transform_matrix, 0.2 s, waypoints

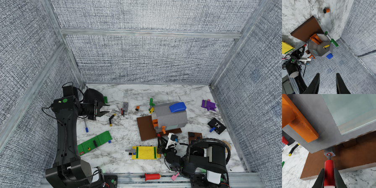R 230 -51 56, 92 31 -22, 17 -86 -49, 17. L 294 252 298, 41 -70 -58, 81 -1 59, 28. Camera -92 98 900, 63 -3 -78, -1 -100 3
right matrix: 0.339 0.171 0.925 0.230 -0.415 -0.855 0.311 -0.051 0.844 -0.489 -0.219 0.056; gripper: 0.017
left matrix: 0.419 0.810 0.410 0.294 0.711 -0.012 -0.703 0.252 -0.565 0.586 -0.581 0.298; gripper: 0.028

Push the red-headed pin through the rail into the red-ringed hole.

right matrix: 0.361 0.167 0.917 0.218 -0.410 -0.855 0.317 -0.055 0.837 -0.491 -0.240 0.052; gripper: 0.011
left matrix: 0.420 0.809 0.410 0.294 0.710 -0.012 -0.704 0.252 -0.565 0.587 -0.580 0.299
